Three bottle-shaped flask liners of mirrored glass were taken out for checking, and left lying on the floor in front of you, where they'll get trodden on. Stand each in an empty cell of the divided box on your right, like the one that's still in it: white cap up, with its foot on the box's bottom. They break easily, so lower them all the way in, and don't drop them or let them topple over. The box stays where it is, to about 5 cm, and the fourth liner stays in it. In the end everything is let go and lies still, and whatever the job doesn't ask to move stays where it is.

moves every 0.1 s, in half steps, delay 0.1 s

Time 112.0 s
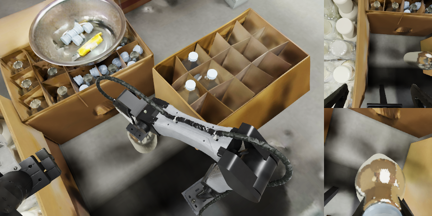C567 R481683312478595521562497579039 L426627267474588540582499557093

R462432520515496527500
R469448517511496522500
R478472511507496515500
R485492507503498507500
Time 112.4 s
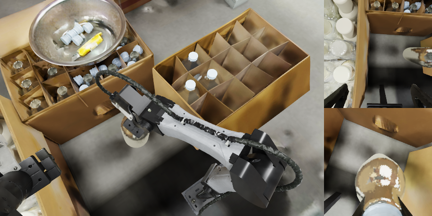C567 R477675314468591526561499579039 L426627267474588540582499557093

R492498504
R492498504
R492498504
R491498506
R491498506
R491498506
R491498506
R491498506
R491498506
R492498504
R492498504
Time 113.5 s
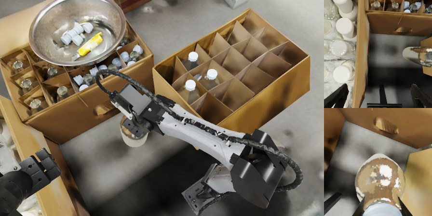C567 R477674314467591526560500580039 L426627267474588540582499557093

R493500503
R496500502
R496500502
R496500502
